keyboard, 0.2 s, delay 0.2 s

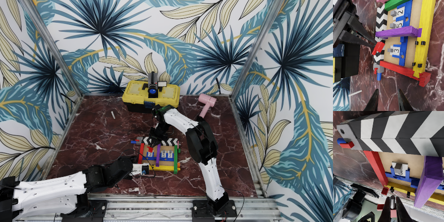R -65 813 399, -44 83 -36, 90 38 -22, 6. L -143 777 301, 36 64 68, 6 71 -71, 27. Camera 898, 1 79 62, 100 -2 0

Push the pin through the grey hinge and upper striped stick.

R> x6 L> d4 f1 w4 i5 e5 j3 x1
